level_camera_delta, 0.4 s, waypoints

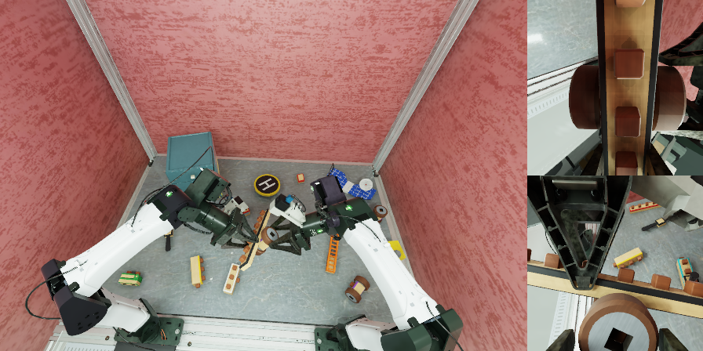R 34 601 280, -86 51 -7, 9 27 96, 65. L -30 595 261, 78 57 -26, 61 -77 16, 31. Camera 896, 1 77 64, 100 -1 0

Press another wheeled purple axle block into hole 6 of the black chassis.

R543479501500504494529 L500500500500500500469
